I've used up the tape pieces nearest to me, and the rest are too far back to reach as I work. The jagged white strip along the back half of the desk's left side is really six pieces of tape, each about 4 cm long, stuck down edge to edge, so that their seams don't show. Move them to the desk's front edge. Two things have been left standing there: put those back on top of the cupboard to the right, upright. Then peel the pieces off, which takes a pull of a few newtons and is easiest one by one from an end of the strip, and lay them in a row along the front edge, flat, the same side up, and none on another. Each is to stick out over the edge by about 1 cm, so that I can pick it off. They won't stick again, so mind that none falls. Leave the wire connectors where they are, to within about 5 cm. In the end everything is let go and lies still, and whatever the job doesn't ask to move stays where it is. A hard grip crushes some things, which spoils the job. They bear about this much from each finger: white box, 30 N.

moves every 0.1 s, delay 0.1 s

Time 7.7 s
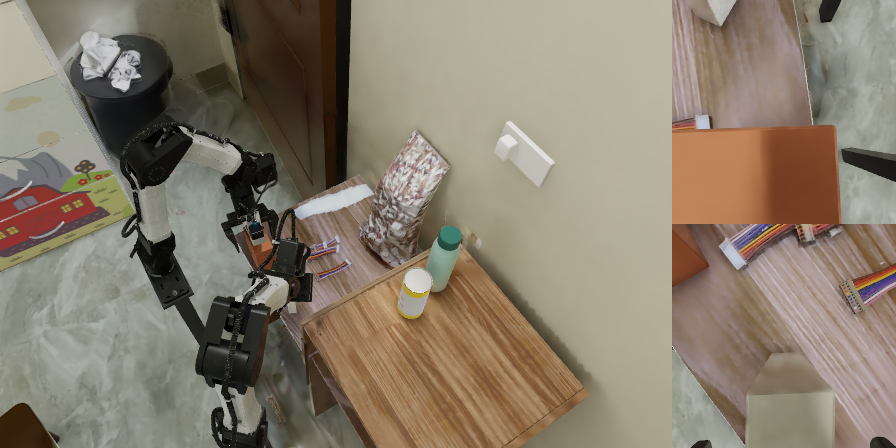C557 R468795397504590544600498495063 L443799428519584450409496459094

R499499503 L507503505502497497500
L507502505502497498500
L507502505502497498500
L506501505502498498500
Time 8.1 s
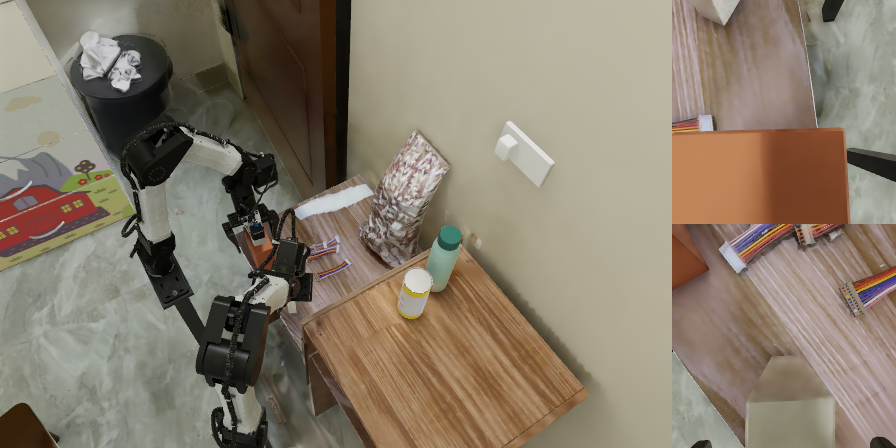C557 R468795397504589545600499495063 L444799428520585451409497458094

L504501503
L502500502
hold
hold
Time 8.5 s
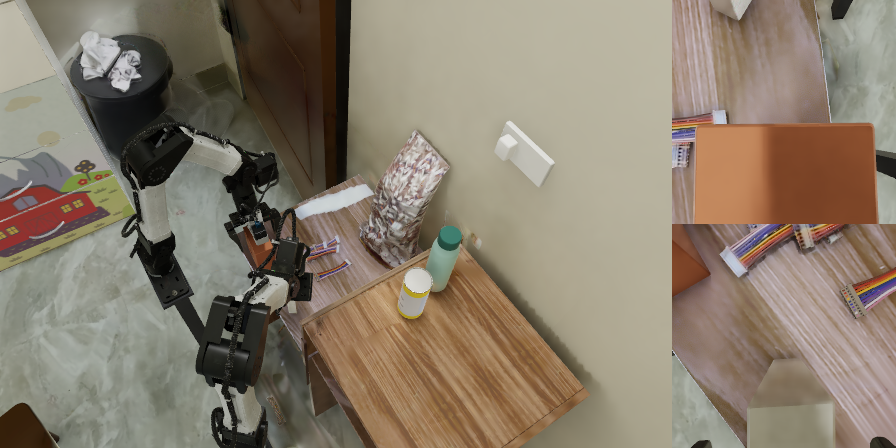C557 R468795398503589545600500493063 L445800429522585452410499457094

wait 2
R500500499499500499495 L500500499500500500495
R500500499499500499495 L499500499500500500495
R501500499499500500494 L500500500500500500494
R502500499499500500494 L500500500500500500494
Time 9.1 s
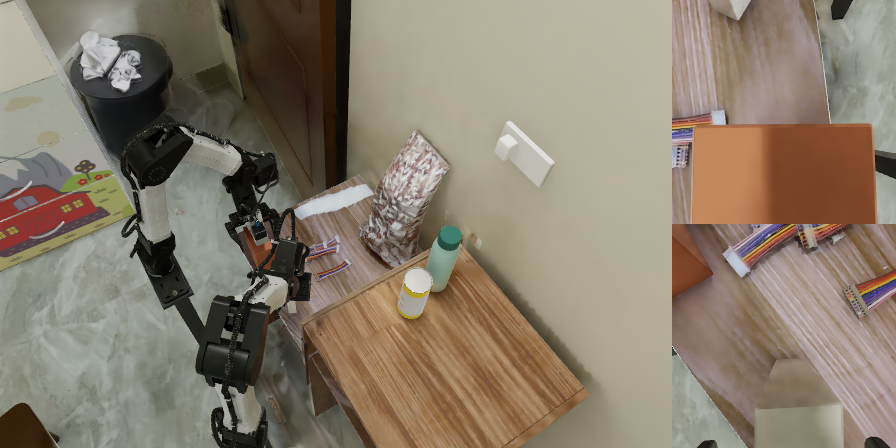C557 R467795398503589545600500494057 L445800429521585452410498457088

R502500499499500500494 L501499500500500500494
R502500499500500499494 L501499501500500500494
R502499499500500499494 L501499501500500500494
R502499499500500500494 L501499501500500500494
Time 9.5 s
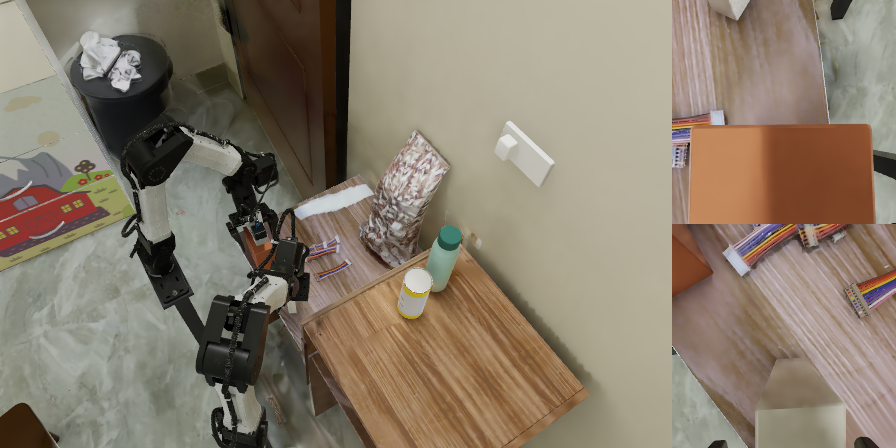C557 R467795398503589545600500494048 L445800429521585452410498457079

R502499500500500500494 L501499501500500500494
R501499500500500500494 L501499501500500500494
R500499500500500500494 L501499501500500500494
R500499500500500500494 L501499501500500500494
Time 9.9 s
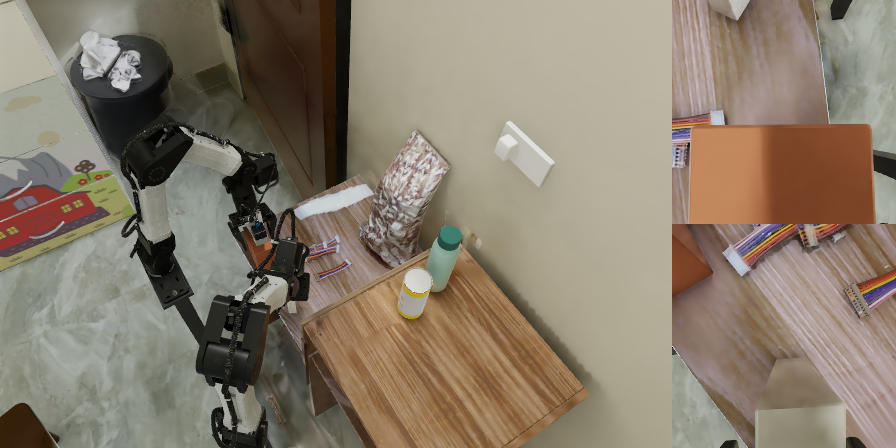C557 R467795398503589545600500494040 L445800429521585452410498457070

R500499500500500500494 L501499501500500500494
R500499500500500500494 L501499500500500500494
R500499500500500500494 L501499500500500500494
R500499500500500500494 L501499500500500500494
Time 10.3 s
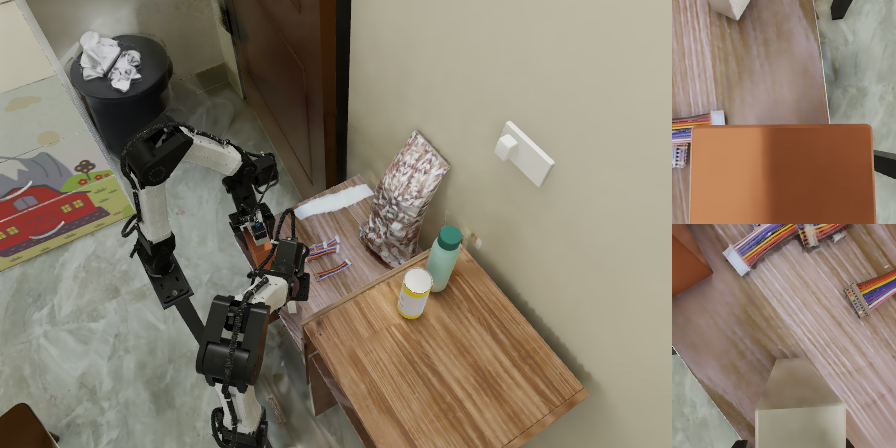C557 R467795398503589545600500494031 L445800429522585452410498457061

R500499500500500500494 L500499500500500500494
R500499500500500500494 L500500500500500500494
R500499500500500500494 L499500499500500500494
R500499500500500500494 L499500500500500500494
